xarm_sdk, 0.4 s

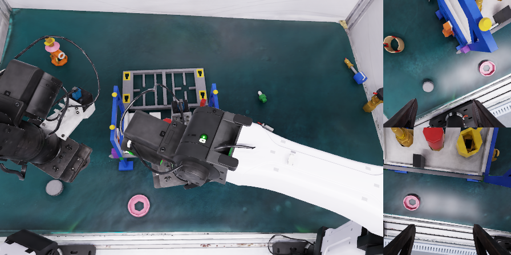R 167 7 180, 26 5 -96, 12 -99 -2, 75. L 188 231 195, 24 -11 -97, -51 -86 -3, 66. Camera -14 21 724, 44 -5 -90, -2 -100 5
right.set_servo_cartesian([166.6, 6.7, 179.5, -178.7, -15.2, 6.8])
right.set_gripper_position(693)
left.set_servo_cartesian([188.4, 230.5, 195.3, -178.2, -15.0, -30.9])
left.set_gripper_position(602)

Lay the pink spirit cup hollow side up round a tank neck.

right.set_servo_cartesian([191.1, -46.1, 204.0, -178.7, -14.5, 7.3])
right.set_gripper_position(697)
left.set_servo_cartesian([167.0, 213.7, 176.6, -177.9, -11.3, -41.2])
left.set_gripper_position(610)
